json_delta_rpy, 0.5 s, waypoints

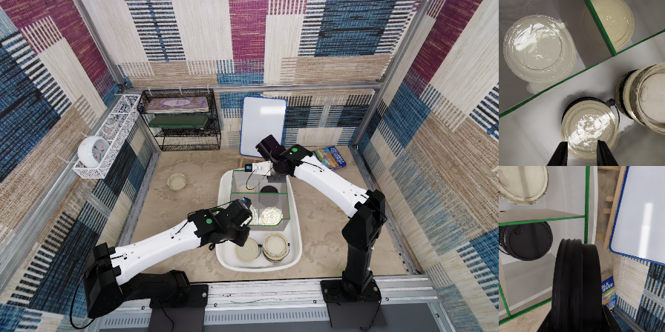R 388 -56 231, 56 2 -83, 83 -5 55, 27. L 176 76 148, 32 -32 -89, -52 -85 11, 25. Camera -138 43 891, 64 0 -77, -3 -100 -2

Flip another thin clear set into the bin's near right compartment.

{"right": {"position": {"x": -0.2, "y": -0.2, "z": 0.7}, "rotation": {"roll": 0.1, "pitch": -0.1, "yaw": 0.0}, "grip": 0.15}, "left": {"position": {"x": -19.2, "y": 22.4, "z": -34.4}, "rotation": {"roll": 11.4, "pitch": 6.4, "yaw": 2.1}}}
